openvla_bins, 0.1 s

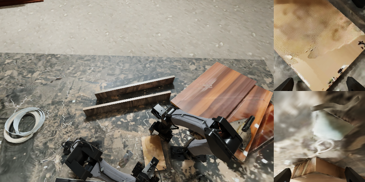R 127 281 851, -22 73 65, 79 52 -31, 83. L 61 427 761, 32 7 94, 80 52 -31, 82. Camera 897, 0 -51 -86

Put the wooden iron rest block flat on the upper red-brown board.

128 128 128 128 128 128 228 128 128 128 128 128 128 228
